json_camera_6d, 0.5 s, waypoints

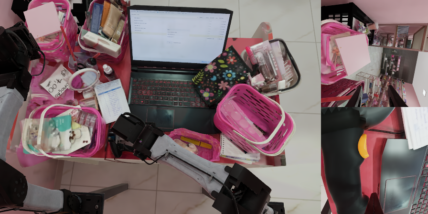R -57 101 803, -9 2 100, 4 -100 3, 0. L -424 -240 705, -24 -75 61, -11 -60 -79, 40. Camera 860, -3 -28 -96
{"right": {"position": [-0.057, 0.101, 0.803], "rotation": [-0.995, -0.042, -0.088, 0.040, -0.999, 0.028], "gripper": 0.000}, "left": {"position": [-0.424, -0.240, 0.705], "rotation": [-0.964, 0.257, -0.064, -0.109, -0.604, -0.790], "gripper": 0.040}}

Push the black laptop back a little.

{"right": {"position": [-0.058, 0.098, 0.828], "rotation": [-0.995, -0.033, -0.091, 0.032, -0.999, 0.008], "gripper": 0.000}, "left": {"position": [-0.424, -0.240, 0.705], "rotation": [-0.964, 0.258, -0.064, -0.109, -0.605, -0.789], "gripper": 0.040}}
